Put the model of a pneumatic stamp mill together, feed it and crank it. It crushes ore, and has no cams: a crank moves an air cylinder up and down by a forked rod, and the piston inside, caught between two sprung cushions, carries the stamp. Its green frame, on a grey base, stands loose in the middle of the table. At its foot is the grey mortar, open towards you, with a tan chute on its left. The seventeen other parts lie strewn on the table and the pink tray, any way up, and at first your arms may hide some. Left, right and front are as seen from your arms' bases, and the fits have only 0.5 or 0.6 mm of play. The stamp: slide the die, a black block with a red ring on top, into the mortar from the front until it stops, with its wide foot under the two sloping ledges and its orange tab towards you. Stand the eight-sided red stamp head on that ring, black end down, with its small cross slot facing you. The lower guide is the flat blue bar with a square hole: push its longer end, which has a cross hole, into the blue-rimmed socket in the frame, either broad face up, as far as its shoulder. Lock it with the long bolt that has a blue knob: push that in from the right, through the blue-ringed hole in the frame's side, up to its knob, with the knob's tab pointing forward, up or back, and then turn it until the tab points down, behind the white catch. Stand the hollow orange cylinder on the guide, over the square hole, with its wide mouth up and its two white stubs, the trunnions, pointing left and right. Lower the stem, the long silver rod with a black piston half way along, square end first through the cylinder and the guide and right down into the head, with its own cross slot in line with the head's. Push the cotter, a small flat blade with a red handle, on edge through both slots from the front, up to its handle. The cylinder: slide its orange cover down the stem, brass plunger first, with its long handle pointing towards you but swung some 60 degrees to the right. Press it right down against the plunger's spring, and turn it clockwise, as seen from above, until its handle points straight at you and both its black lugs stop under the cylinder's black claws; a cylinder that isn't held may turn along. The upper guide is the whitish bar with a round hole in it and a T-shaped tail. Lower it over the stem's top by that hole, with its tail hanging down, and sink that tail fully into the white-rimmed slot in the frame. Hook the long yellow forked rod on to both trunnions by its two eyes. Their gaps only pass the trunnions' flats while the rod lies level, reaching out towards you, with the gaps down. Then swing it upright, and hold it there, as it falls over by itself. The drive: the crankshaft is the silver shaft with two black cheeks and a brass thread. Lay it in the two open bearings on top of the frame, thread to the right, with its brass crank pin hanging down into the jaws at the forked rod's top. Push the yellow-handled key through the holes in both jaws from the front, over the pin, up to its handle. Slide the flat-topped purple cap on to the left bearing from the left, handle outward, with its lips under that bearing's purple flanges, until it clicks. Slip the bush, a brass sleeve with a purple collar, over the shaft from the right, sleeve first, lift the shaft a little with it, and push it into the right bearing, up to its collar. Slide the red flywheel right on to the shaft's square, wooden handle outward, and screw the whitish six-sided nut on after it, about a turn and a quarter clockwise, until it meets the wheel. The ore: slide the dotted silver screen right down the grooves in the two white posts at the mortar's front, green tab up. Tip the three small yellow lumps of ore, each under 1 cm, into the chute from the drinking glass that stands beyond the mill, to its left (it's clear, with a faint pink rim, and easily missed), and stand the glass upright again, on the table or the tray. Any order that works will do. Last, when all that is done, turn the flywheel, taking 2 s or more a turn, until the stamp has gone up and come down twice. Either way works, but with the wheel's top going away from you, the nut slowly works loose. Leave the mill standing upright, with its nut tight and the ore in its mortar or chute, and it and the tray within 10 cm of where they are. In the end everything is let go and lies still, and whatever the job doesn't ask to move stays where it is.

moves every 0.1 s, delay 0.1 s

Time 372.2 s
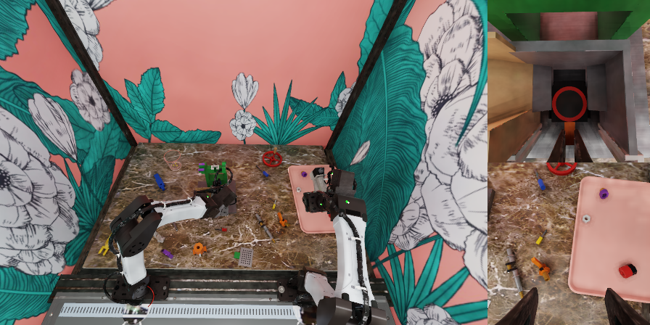C551 R562676348493582557598494519064 L475719362499588547600499504010

L500499506
L500499507
L500499507
L500499506
L500499504
